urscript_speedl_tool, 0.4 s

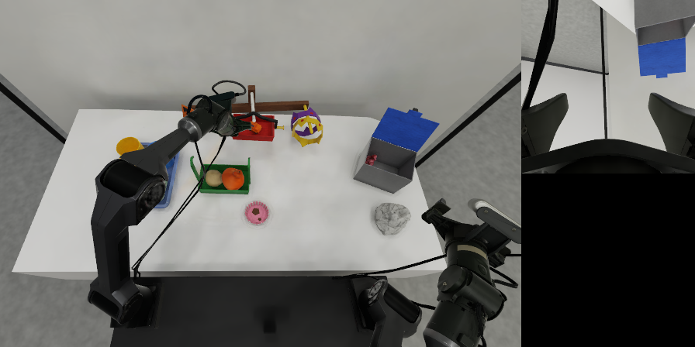R 452 530 163, 57 49 66, -74 -4 67, 98. L -80 675 503, 11 89 45, -99 11 3, 8. Camera 859, 2 89 46, 100 -2 0

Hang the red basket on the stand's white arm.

speedl(in_tool([0.000, 0.000, 0.000, 0.00, 0.00, 0.00]), a=5) # right
rq_move(1) # right
speedl(in_tool([0.000, -0.001, 0.000, 0.01, 0.00, -0.01]), a=5) # left
rq_move(202) # left
